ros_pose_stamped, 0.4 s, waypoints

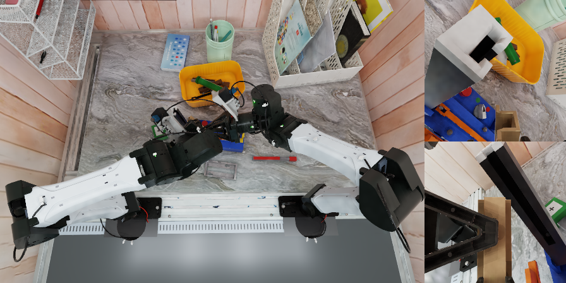R 215 34 191, -8 96 -26, 80 -10 -59, 15. L 222 76 207, 78 -11 -62, 39 -69 61, 31. Camera -18 20 808, 30 1 -95, -1 -100 -1
right_pose: {position: {x: 0.2153, y: 0.0343, z: 0.1910}, orientation: {x: -0.698, y: -0.376, z: -0.245, w: 0.558}}
right_gripper: {position: 0.0147}
left_pose: {position: {x: 0.2216, y: 0.0756, z: 0.2072}, orientation: {x: 0.837, y: 0.331, z: 0.379, w: 0.215}}
left_gripper: {position: 0.0311}

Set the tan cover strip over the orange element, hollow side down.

right_pose: {position: {x: 0.2086, y: 0.0189, z: 0.1736}, orientation: {x: -0.720, y: -0.396, z: -0.207, w: 0.531}}
right_gripper: {position: 0.0106}
left_pose: {position: {x: 0.2049, y: 0.0832, z: 0.2141}, orientation: {x: 0.840, y: 0.333, z: 0.378, w: 0.201}}
left_gripper: {position: 0.0305}
